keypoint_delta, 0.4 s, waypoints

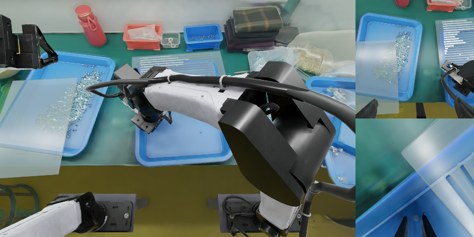R -90 533 220, -15 98 10, 57 0 82, 16. L -274 241 226, 0 87 49, 100 -1 1, 92. Camera 552, 0 91 40, 100 0 0

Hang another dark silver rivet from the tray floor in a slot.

R498503501502500507496499499 L500500500500499500500500500
